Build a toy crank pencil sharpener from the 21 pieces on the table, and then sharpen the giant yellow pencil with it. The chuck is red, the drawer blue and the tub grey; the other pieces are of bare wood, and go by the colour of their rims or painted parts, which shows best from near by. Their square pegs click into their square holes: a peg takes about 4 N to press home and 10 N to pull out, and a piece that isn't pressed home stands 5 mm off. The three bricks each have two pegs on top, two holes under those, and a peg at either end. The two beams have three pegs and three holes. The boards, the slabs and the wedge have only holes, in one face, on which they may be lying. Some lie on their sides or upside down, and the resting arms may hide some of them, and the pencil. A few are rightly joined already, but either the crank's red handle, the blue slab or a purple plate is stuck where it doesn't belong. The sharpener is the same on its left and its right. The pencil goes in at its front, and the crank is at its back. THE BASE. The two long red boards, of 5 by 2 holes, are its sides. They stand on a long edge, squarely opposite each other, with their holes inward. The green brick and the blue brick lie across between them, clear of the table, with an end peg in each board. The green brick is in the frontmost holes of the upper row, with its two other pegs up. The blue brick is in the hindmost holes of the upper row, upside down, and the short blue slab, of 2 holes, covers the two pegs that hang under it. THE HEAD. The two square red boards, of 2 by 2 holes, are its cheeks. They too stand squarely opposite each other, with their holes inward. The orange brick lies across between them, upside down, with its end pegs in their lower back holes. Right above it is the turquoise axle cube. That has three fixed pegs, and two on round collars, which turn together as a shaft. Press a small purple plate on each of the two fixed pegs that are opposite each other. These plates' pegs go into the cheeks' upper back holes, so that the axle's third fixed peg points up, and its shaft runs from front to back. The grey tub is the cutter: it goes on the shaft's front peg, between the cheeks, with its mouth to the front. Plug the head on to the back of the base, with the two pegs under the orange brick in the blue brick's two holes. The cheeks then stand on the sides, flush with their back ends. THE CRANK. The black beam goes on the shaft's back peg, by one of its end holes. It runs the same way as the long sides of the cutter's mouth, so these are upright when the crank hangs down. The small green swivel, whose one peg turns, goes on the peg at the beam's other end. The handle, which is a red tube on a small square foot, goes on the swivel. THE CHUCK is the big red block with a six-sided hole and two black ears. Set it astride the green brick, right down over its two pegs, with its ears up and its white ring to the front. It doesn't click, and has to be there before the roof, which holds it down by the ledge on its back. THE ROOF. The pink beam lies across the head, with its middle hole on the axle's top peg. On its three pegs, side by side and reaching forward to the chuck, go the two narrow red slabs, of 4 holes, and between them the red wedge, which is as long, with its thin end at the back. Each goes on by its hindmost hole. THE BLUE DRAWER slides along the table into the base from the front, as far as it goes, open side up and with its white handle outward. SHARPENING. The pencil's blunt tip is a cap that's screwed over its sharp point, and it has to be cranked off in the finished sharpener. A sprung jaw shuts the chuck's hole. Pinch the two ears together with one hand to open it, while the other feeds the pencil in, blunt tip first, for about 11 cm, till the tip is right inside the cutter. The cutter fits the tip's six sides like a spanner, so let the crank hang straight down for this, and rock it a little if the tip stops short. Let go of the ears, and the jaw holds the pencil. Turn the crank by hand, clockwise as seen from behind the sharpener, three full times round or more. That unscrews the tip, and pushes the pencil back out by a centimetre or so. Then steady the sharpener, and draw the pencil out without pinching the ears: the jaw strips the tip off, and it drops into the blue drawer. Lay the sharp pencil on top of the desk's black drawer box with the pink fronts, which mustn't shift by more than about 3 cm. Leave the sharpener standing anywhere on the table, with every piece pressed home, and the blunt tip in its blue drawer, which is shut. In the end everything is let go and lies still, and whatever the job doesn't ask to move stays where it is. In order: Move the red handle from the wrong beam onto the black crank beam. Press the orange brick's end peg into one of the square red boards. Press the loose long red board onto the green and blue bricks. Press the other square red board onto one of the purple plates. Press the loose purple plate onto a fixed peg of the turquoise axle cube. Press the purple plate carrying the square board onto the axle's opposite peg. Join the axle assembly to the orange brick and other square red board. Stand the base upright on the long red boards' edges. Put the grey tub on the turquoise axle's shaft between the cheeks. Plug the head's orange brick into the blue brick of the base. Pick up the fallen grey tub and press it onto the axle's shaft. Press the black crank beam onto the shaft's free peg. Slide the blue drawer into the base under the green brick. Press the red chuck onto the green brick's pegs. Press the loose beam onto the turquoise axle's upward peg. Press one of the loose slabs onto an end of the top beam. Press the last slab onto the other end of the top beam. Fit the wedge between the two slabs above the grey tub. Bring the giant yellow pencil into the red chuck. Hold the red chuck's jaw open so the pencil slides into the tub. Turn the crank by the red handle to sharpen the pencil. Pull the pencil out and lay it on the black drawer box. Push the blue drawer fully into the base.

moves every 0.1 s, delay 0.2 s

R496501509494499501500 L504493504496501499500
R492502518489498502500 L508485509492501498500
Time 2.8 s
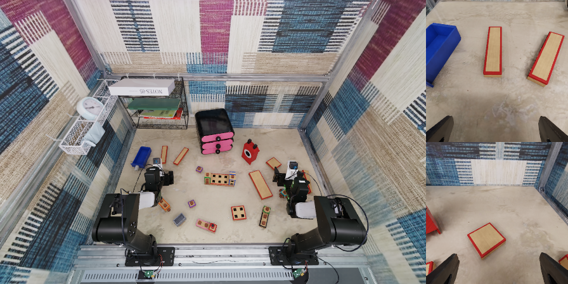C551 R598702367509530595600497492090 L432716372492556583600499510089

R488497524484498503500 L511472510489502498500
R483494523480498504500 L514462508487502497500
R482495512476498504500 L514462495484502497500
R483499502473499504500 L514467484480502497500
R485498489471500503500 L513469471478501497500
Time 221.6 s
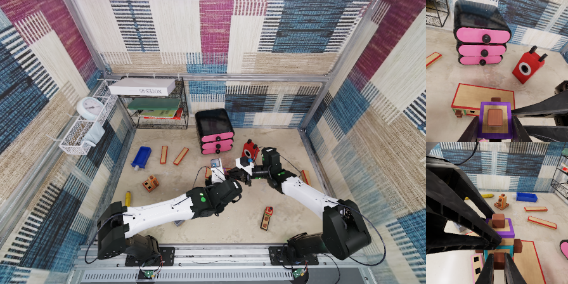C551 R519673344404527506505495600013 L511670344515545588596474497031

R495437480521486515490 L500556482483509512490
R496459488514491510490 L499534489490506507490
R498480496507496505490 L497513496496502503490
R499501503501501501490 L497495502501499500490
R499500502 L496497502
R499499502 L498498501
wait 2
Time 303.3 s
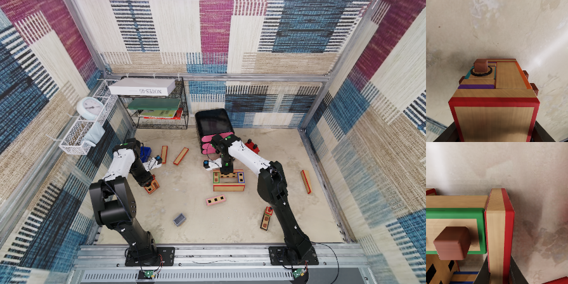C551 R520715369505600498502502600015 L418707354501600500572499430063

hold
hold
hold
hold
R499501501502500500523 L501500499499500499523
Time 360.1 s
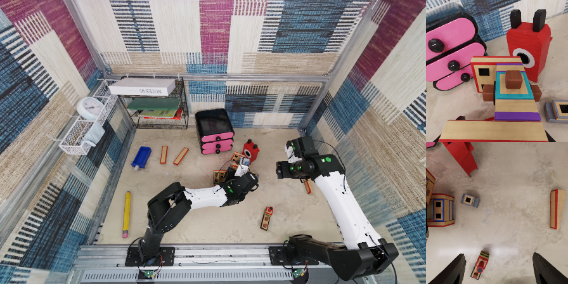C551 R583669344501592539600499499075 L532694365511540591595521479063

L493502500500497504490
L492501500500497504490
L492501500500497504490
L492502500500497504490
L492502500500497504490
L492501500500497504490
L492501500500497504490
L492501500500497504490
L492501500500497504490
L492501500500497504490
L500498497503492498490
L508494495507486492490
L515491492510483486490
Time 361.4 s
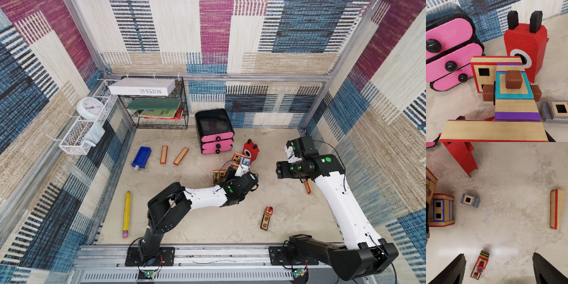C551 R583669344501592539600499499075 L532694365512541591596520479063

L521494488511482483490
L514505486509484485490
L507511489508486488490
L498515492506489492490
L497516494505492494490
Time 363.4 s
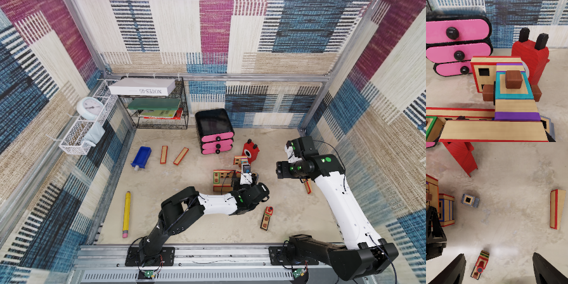C551 R583669344501592539600499499075 L536694360499527596600497502063

L499513496500499503490
L499513496500499503490
L499513496500499503490
L499513496500499503490
L499513496500499504490
L499513496500499504490
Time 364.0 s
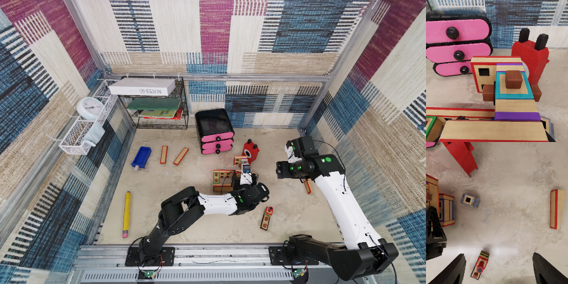C551 R583669344501592539600499499075 L536694360499527596600496502063

L499513496500499504490
L499513496500499504490
L499513496500499504490
L499513496500499504490
L499513496500499504490
L499513496500499504490
L499512496500499504490
L499508497
L499503498
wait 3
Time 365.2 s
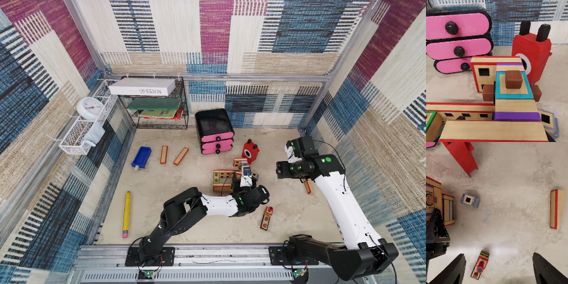C551 R583669344501592539600499499075 L536698359497527596600499503063

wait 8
L502500500499501499490
L505498500499502497490
L507498499499503496490
L507498499499503496490
L507498499499503496490
L506498500499502496490
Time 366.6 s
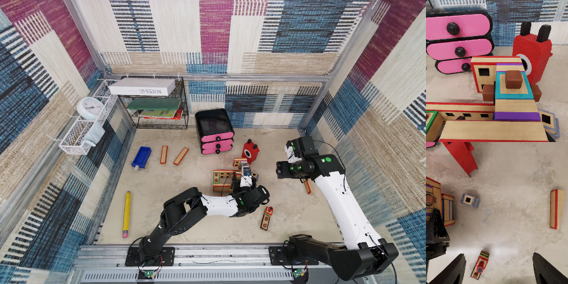C551 R583669344501592539600499499075 L536697359497526597600499503063

L506498500499502497490
L505498500499502497490
L505498500499502497490
L504498501499502497490
L504498500499502497490
L504498500
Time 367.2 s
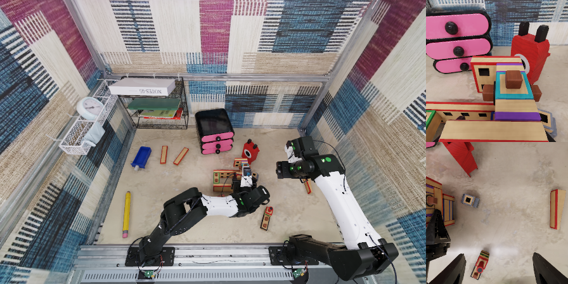C551 R583669344501592539600499499075 L537697358498526596600498503063

L504498501
L503498500
L503498500
L503498501
L503498501
L503498500
L503498500
L500498497
L498498493
L495498489499502497490
L495493488500502496490
L495490489500502496490
L496491491499502497490
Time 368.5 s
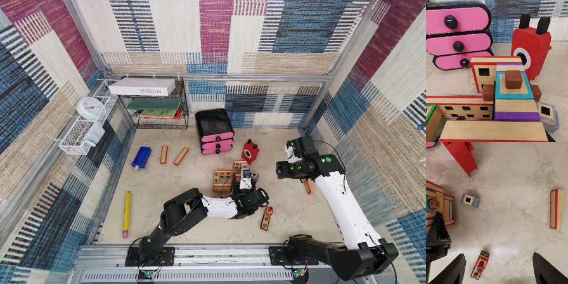C551 R583669344501592539600499499075 L536700356499527596600499502063

L498491495499501497490
L499491497
L499490498
L499490498
L499490498
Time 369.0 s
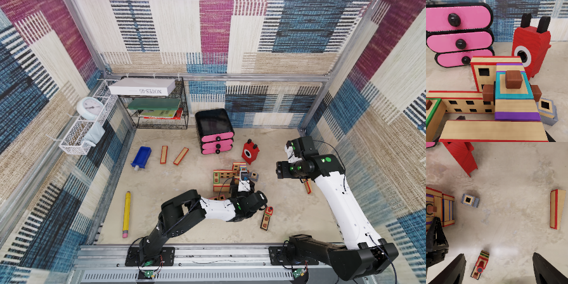C551 R583669344501592539600499499075 L534700354500527596600497501063

L499490498
L499490498
L500491499
L501492500
L501496501
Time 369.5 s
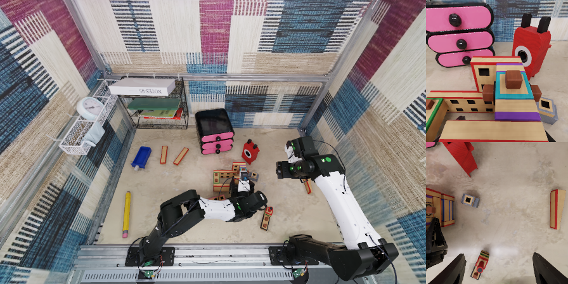C551 R583669344501592539600499499075 L534699354500528596600497501063

hold
hold
hold
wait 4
L500498501
hold
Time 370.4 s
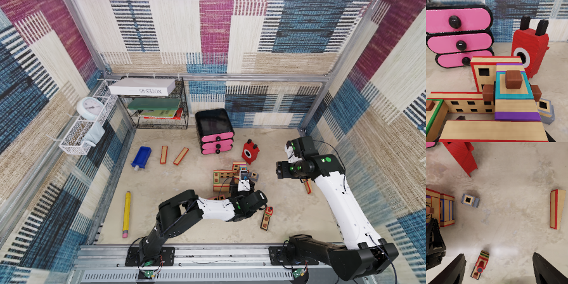C551 R583669344501592539600499499075 L534698354501528596600496500063

L500498501
L499501501
L498504502
L499506502
L499509501
L500510501
L499512501
L499511501
L499509500
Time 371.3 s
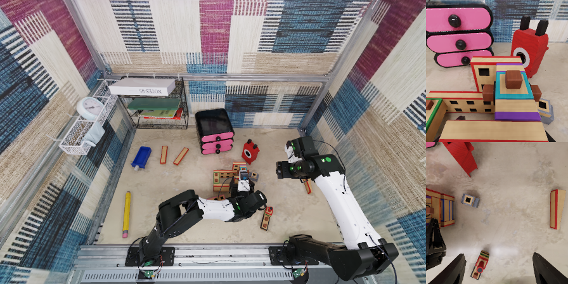C551 R583669344501592539600499499075 L534699354502528596600495500063

L500509500
L499509501
L499509501
L499509501
L499509501
L499509501
L499509501
L500509500
L499509501
L499509501
L499509501
L500509501
L500509501
L498507501
L498504501
L498508501
L498512500
L498515500
L499518500
L500513501
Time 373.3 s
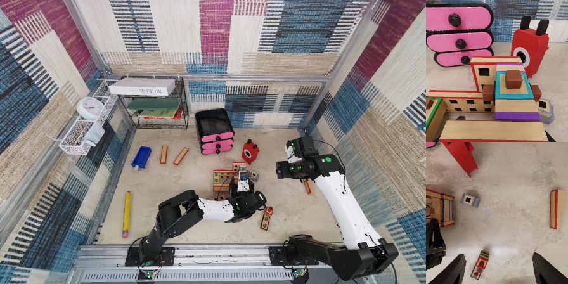C551 R583669344501592539600499499075 L534699353502528596600494500063

L500510501
L499511501
L500511501
L500511501
L500511501
L500511501
L500511501
L500511501
L500510501
L499508500
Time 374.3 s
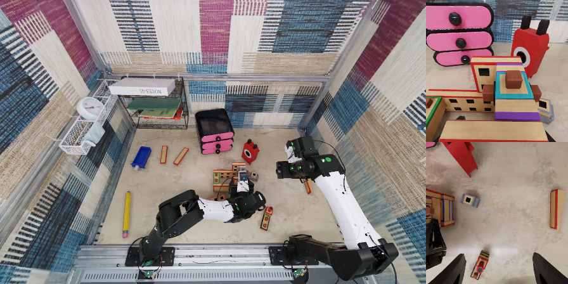C551 R583669344501592539600499499075 L534700353502528596600493500063

L499507500
L499507500
L499507500
L499507500
L499507500
L499507500
L498506500
L498506500
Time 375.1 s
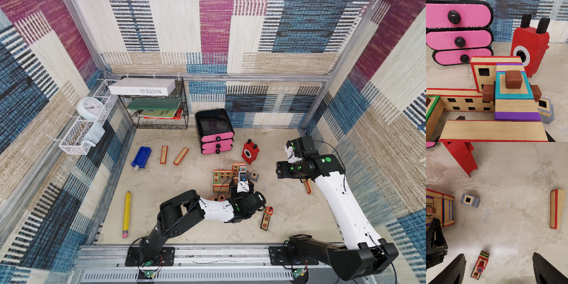C551 R583669344501592539600499499075 L534700354502527596600493500063

L498506500
L498506500
L498505500
L497504500
L497503500
L496502500
L495502500
L495502500
L494503500
L494503501
L493503501
L493503501499500503490
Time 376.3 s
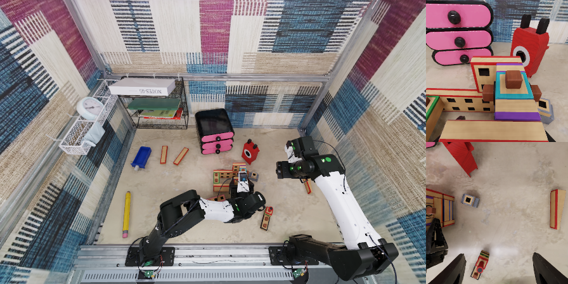C551 R583669344501592539600499499075 L534700354502527596600493500063

L492503501499500503490
L491503501499500504490
L492504500498500504490
L493505500498500504490
L493506500498500505490
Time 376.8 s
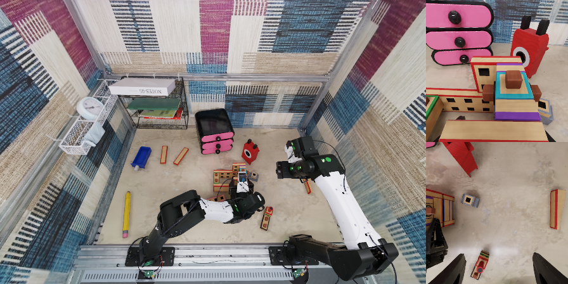C551 R583669344501592539600499499075 L534701354503526597600491499063

L494507499498500505490
L495506500498500505490
L495505500498500505490
L495505500498500505490
L495505500498500505490
L495505500498500505490
L495505500498500505490
L496505500498500505490
L496505500498500504490
L496504500498500504490
L496505500498500504490
L496504500498500504490
L496504500498500504490
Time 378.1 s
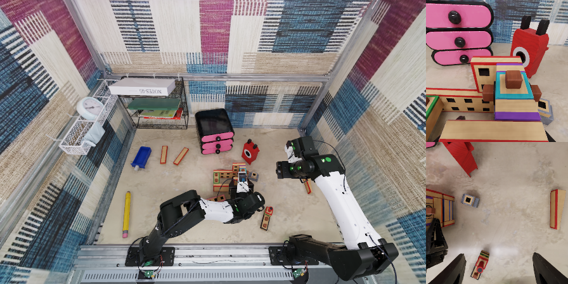C551 R583669344501592539600499499075 L534701354503526597600491499063

L496504500498500504490
L496504500498500504490
L496504500498500504490
L496504500498500503490
L496503500498500503490
L496502500499500503490
L496502500499500503490
L495502500498500503490
L494503500498500504490
L493503500498500504490
L493503500498500503490
L492503500498500503490
L491503501498500503490
L490504501498500504490
L489504500498500504490
L490505500499500504490
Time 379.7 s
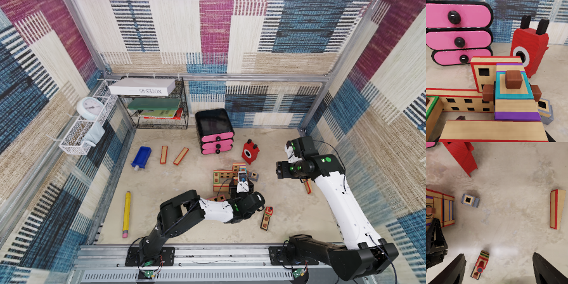C551 R583669344501592539600499499075 L534701354503526596600491499063

L491506500499499504490
L493507499499499504490
L498502499
L499501499
L500500499
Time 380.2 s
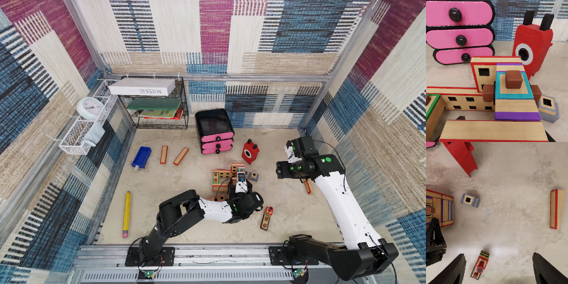C551 R583669344501592539600499499075 L533702354503527596600493499063

hold
hold
hold
hold
L497517496497502505490
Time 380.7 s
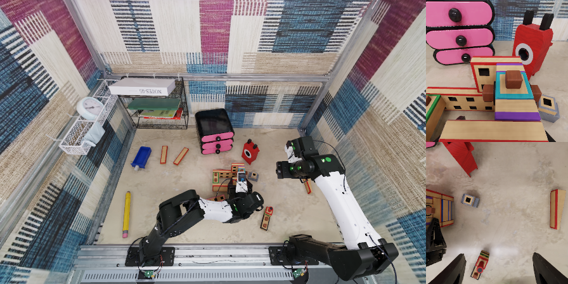C551 R583669344501592539600499499075 L533702354502528596600494499063

L495533493493504509490
L493548490490506513490
L491563486486508517490
L488576483483510520490
L486588480480512524490
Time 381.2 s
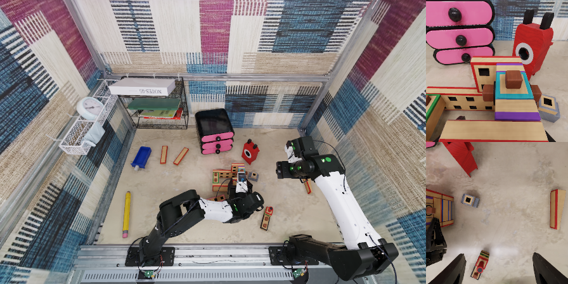C551 R583669344501592539600499499075 L533702354502528596600495499063

L486586481480511523490
L487584481480511523490
L487584481480511523490
L486584481480511522490
L490562486485508516490
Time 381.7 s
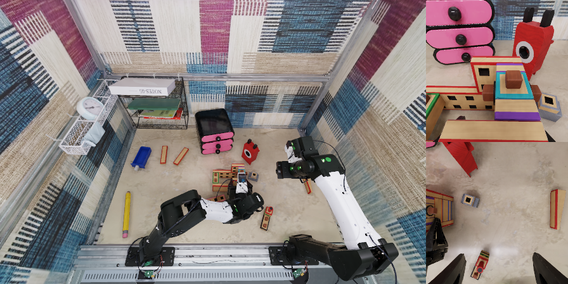C551 R583669344501592539600499499075 L533703354502527596600496499063

L493539491490505510490
L496518496495502504490
L499497500500499498490
L499498500
hold
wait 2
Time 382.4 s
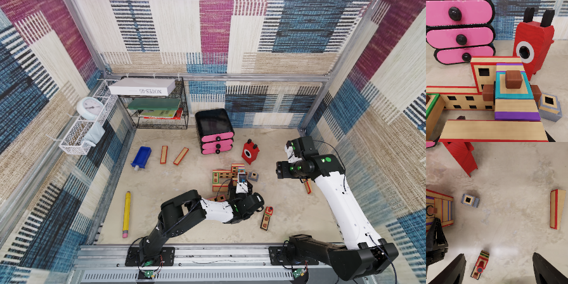C551 R583669344501592539600499499075 L533703354501527596600496500063

R495509506498492500479 L499501500499500499523
R490517512497484501479 L499501500499500499523
R481535523495467504488 L499500500499501499521
R474551532495454506500 L501497501501501497500
R469558536500443510500 L504494491501501496500
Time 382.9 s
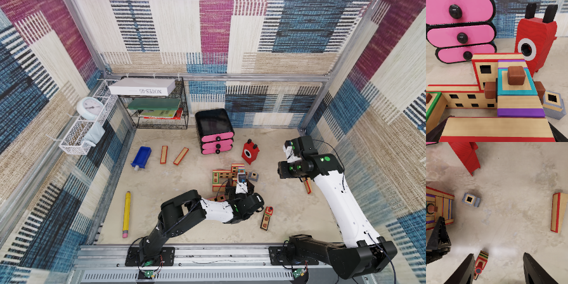C551 R582671346498593537600499506054 L532704353500528596600498500084

R465557536507437515500 L506491482500500495500
R466550533516436519500 L507482464501500495500
R467545530523436523500 L507471449502500494500
R470536524527445522500 L503442458502499493500
R473528519528454521500 L497416475502496491500
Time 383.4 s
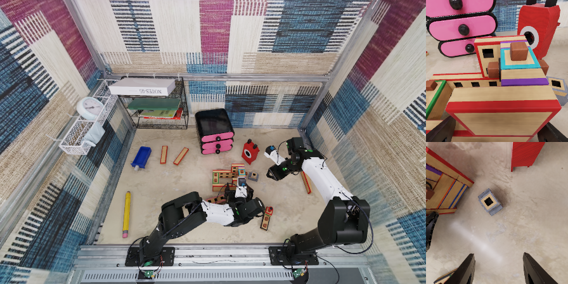C551 R575696358467592522577513563054 L531707347500531595600503499084

R474518513523467517500 L481406509499492491500
R475513511518477513500 L465411532495490494500
R478511508512486510500 L448437548489490497500
R480512504506491507500 L441459555484492499500
R483509500502494506500 L440485551482495497500
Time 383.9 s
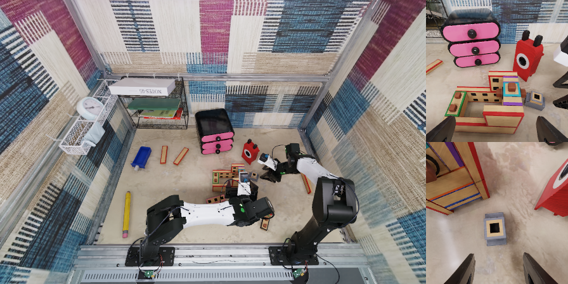C551 R568708365442579523540503591054 L528681344496534594600498505084

R487506498500496505500 L444499546482498495500
R491504496499497504500 L462519530486502494500
R493504495498497504500 L478534517491505494500
R493504494497497504500 L495533507495506493500
R493504493497497504500 L507520505500506491500
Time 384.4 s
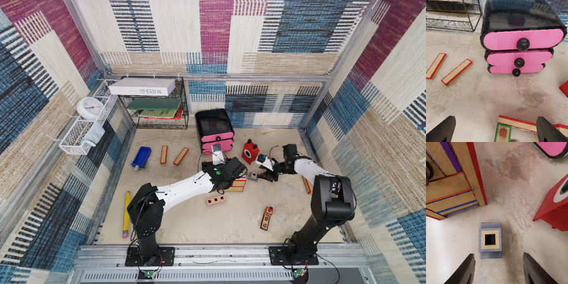C551 R565709367440576525536498593054 L500682366481553582598503521084

R493504493497498504500 L513498508504504489500
R493504493497498504500 L512490509506503490500
R493504493497498504500 L511486508506503491500
R493504493496498504500 L510487506505502492500
R493504493496498504500 L509486506505502493500
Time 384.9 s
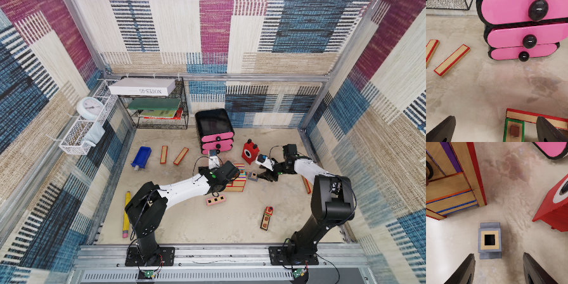C551 R565709367440576525536498593054 L498693366484559579598504517084

R494504494497498503500 L509485506505502493500
R494504494497498503500 L508485506505502493500
R495505494497498503500 L508485506505502493500
R495505494497498503500 L508485506505502493500
R495505494497498503500 L508485505505502493500
R495504494497498502500 L508485505505502493500
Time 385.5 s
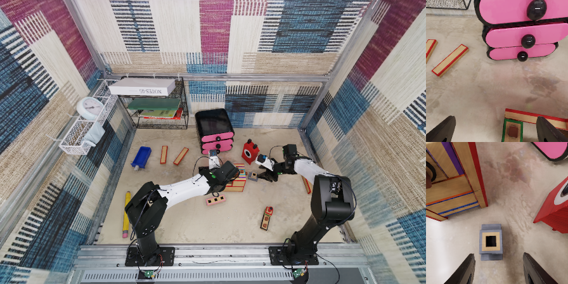C551 R565709367439575525536498593054 L499694366485559579599503517084

R495504494497498502500 L508485505505502493500
R496504495497498502500 L508485505505502494500
R496504494497498502500 L508485505505502494500
R496504494497498502500 L508485505505502494500
R496504495497499502500 L507485505505501493500
R496504494497499502500 L507485505505501493500
R496504494497499502500 L507486504505501494500
R496504495497499502500 L506486504504501494500
R496504495497499502500 L506487504504501494500
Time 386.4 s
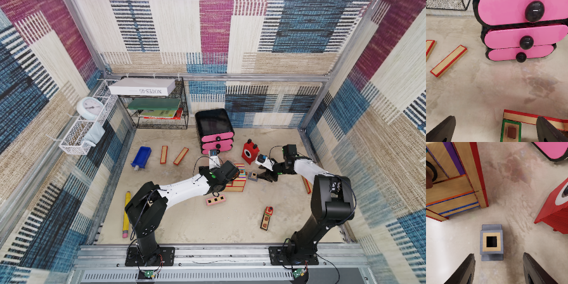C551 R565709367439575525535498594054 L499693366485559580599502517085

R496503495497499502500 L506487504504501494500
R496503495497499502500 L506487504504501494500
R496503495497498502500 L506487504504501495500
R496503495497498502500 L506487504504501495500
R496503495497499502500 L505487503504501495500
R496503496497499502500 L504488503504501495500
R496504495497499502500 L504488502503501496500
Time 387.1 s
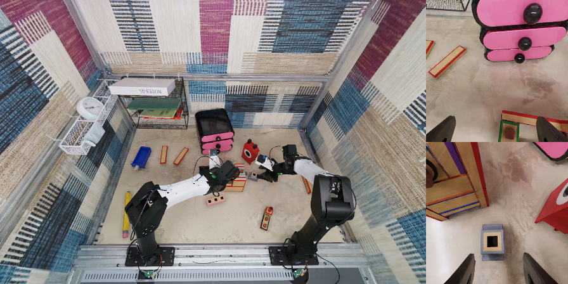C551 R565709366438575524535499594054 L500693366486558580599501516085

R496503495497499502500 L503489502503501496500
R496503495497499502500 L503490502503501497500
R496503495497499502500 L503490502503501496500
R496503495497499502500 L503490502503501496500
R496503496497499502500 L503490502503501496500
R496503496497499502500 L503490502503501497500
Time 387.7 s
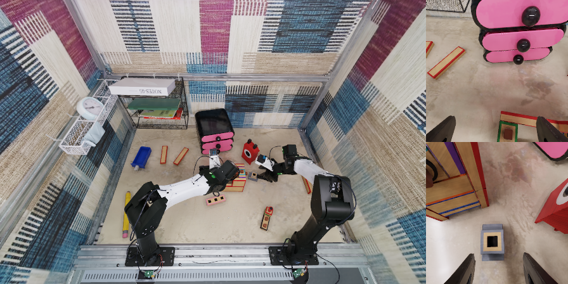C551 R565709366438575524535499594054 L500693367487558581599500516085

R497503496498499502500 L503490502502501497500
R498502497 L502490501502500497500
R498502497 L502490501502500497500
R498502497 L502490502502500497500
R498502497 L502490502502500497500
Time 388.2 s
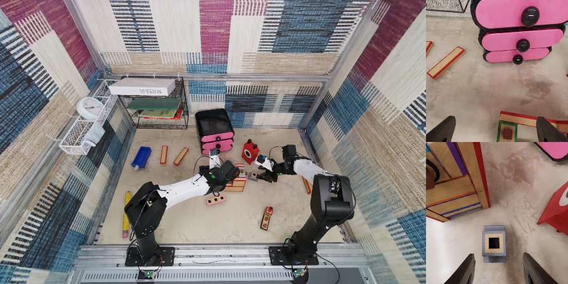C551 R564710366438574523535500594054 L500692367487558581599500516085

R498502497 L502490501502500497500
R499502497 L502490501502500497500
R493506499498498502500 L502490502502500497500
R487511500499497502500 L502490502502500497500
R482515502499498502500 L502490502502501497500
R481516505 L502490502502500497500
R484514506 L502490502503500497500
R487513508 L503490501503500497500
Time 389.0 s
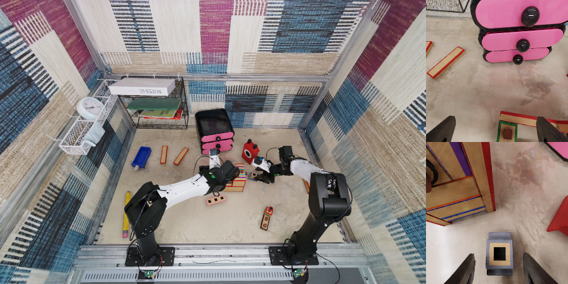C551 R560713366436574520532502595054 L500692367487558581599500516085

R491510508 L503490501503500497500
R494509507 L502490501503500497500
R497506506 L502490501503500497500
R499504504 L502490501503500497500
R501503503 L502490501503500497500
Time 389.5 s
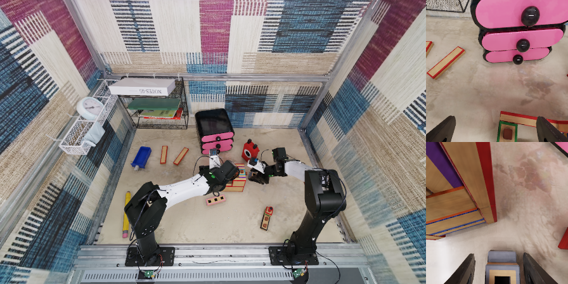C551 R555717367435573520531502595054 L500693367487558581599500516085

R501503502 L502490502503500497500
R501503502 L502491501502500497500
R502503501 L502493501502500498500
R502503501 L502496501
R501503501 L502496501
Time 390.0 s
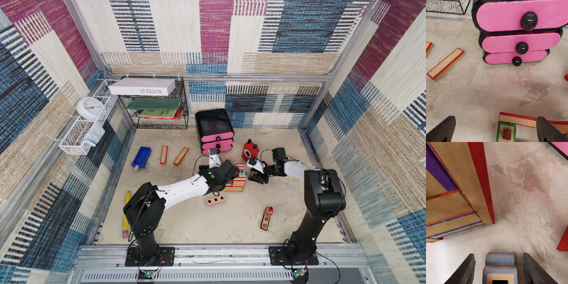C551 R555717368434573521532502595054 L500691367488557581599498516085

R501503501 L502496501
R502503501 L502496501
R502503501 L502496501
R502503501 L502496501
R502503501 L502496501
R502503501 L501497501
R501503501 L500497501
R502503501 L500497501
R501503501 L500497501
R501502501 L500498501
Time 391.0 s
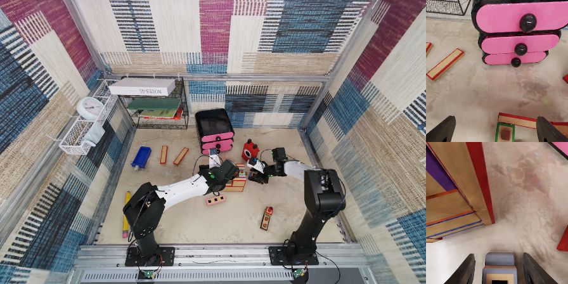C551 R555718368435573521532502595054 L501691367489557582599497516085

R501502501
L501498500
hold
hold
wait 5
R500500500500500500460
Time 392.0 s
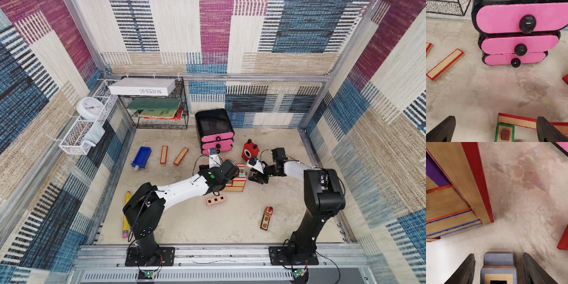C551 R555718368435573521533502594054 L501690367489557582599497516085

R500500500500499500460
R500500500500499500465
R500499500500499500470
R500499500500500500470
R500499500500500500470
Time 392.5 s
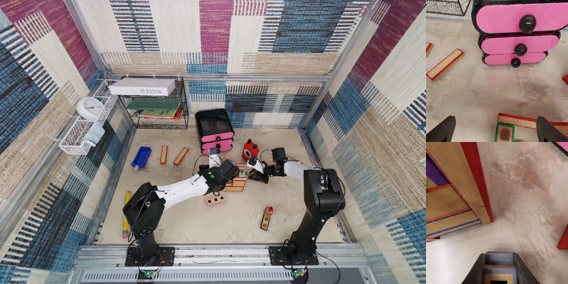C551 R555718368435573521533502594031 L501690367489557582599497516085

hold
hold
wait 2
R500490501 L503490494502511507468
R500480503 L506480489504522515468
R499460504 L508467479509536526482
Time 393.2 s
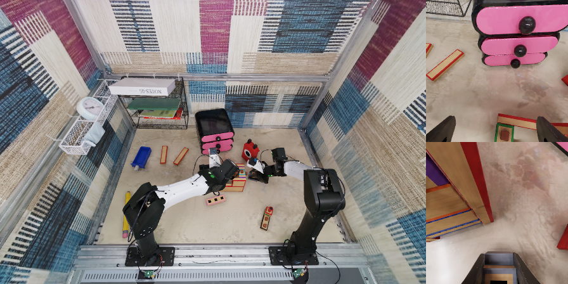C551 R555718368435573521533502594031 L501690367489556582599497515078

R499440506 L513461472513547536500
R499420509502502502490 L515460468519551544500
R500409508502505504490 L517459468524551548500
R501408510498510507490 L516463471528546548500
R502411510495514510490 L515465474531542547500
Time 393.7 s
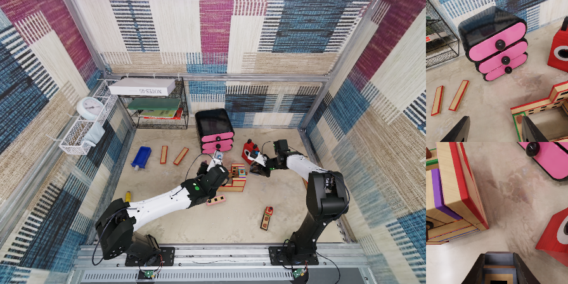C551 R555703372436573523534501594031 L500673358510542590592531476054

R501412511492517514490 L516474485528533539500
R501411511491519517490 L518482494524526531500
R489413507480521523490 L520492505516518520500
R477415503470521529490 L520502511509512512500
R458438494454518531490 L516506510505508506500
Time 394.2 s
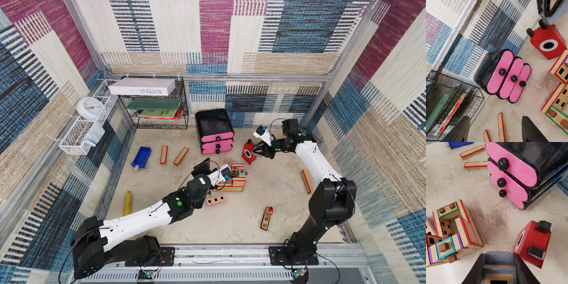C551 R555671380433567533550507587031 L503659351532521592553577464054

R444465487441514532490 L515509507502507503500
R435491478431510528490 L513505502501506500500
R435501474427508524490 L511504501501505499500
R441502472428508518490 L510506501500505499500
R444500471431508514490 L510506501500505499500
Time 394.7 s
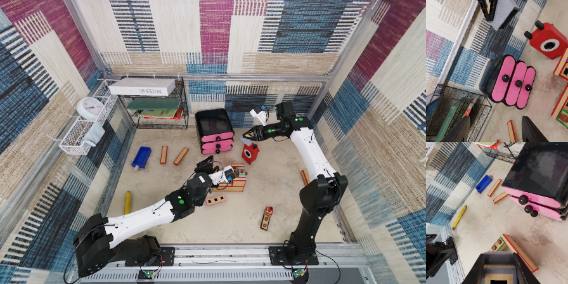C551 R538654382418554516553564556031 L505659353535518592545583466054

R455504473441507509490 L510507501500505499500
R463508476450506505490 L510507501500505499500
R475510482462505503490 L509507501500504499500
R482514487471505501490 L509508501499504499500
R487513492480504501490 L509508501499504500500
